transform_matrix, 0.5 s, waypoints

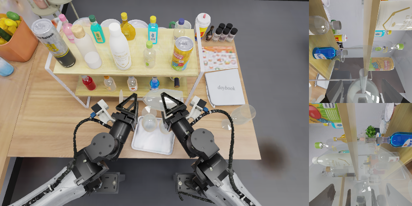R 260 -53 321, 85 52 -2, -2 -1 -100, 76. L 261 42 319, 93 -36 -2, 1 -1 100, 57. Camera 46 -16 828, 38 -1 -93, 1 -100 2
right matrix: 0.518 -0.022 0.855 0.260 -0.855 -0.007 0.518 -0.053 -0.005 -1.000 -0.022 0.321; gripper: 0.076
left matrix: 0.357 0.014 0.934 0.261 0.934 -0.008 -0.356 0.042 0.002 1.000 -0.016 0.319; gripper: 0.057

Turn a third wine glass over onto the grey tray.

right matrix: 0.520 -0.022 0.854 0.260 -0.854 -0.007 0.520 -0.053 -0.005 -1.000 -0.023 0.320; gripper: 0.069
left matrix: 0.384 0.000 0.923 0.266 0.923 0.009 -0.384 0.038 -0.008 1.000 0.003 0.324; gripper: 0.093
